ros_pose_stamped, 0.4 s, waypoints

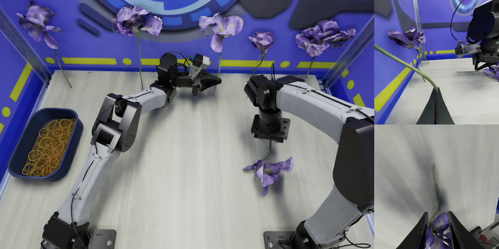R 304 -261 59, -3 -30 -95, -34 -89 29, 37. L 509 -98 105, -7 -100 2, -100 7 -2, 3. Camera -11 5 702, 50 1 -87, 1 -100 0
right_pose: {position: {x: 0.3044, y: -0.2614, z: 0.0588}, orientation: {x: 0.972, y: -0.175, z: 0.013, w: 0.153}}
right_gripper: {position: 0.0374}
left_pose: {position: {x: 0.5092, y: -0.0981, z: 0.1046}, orientation: {x: 0.474, y: -0.514, z: 0.493, w: 0.518}}
left_gripper: {position: 0.0027}

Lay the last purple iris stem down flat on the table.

right_pose: {position: {x: 0.2988, y: -0.2670, z: 0.0502}, orientation: {x: 0.968, y: -0.171, z: 0.007, w: 0.182}}
right_gripper: {position: 0.0384}
left_pose: {position: {x: 0.5107, y: -0.0929, z: 0.1050}, orientation: {x: 0.473, y: -0.517, z: 0.492, w: 0.517}}
left_gripper: {position: 0.0000}
